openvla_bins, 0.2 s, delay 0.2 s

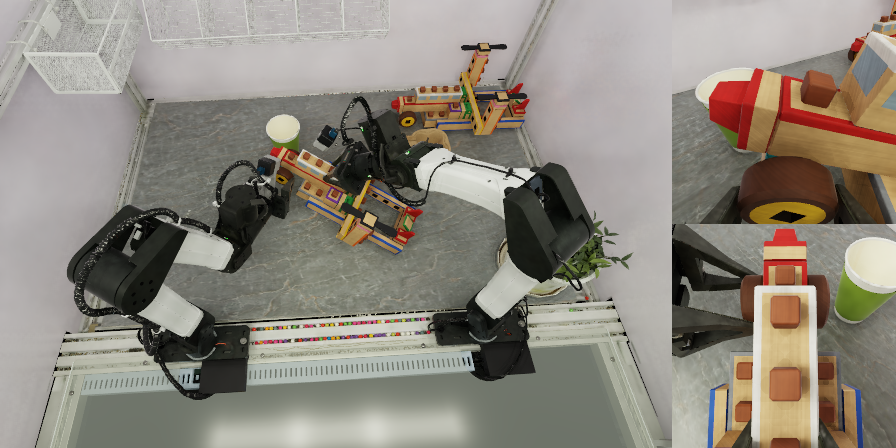R -12 -115 837, -71 3 71, 39 -82 42, 31. L -130 -108 874, 34 -70 63, 93 34 -13, 51. Camera 844, -2 -47 -88

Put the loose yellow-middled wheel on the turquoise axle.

128 128 128 128 128 128 0 128 128 128 128 128 128 28
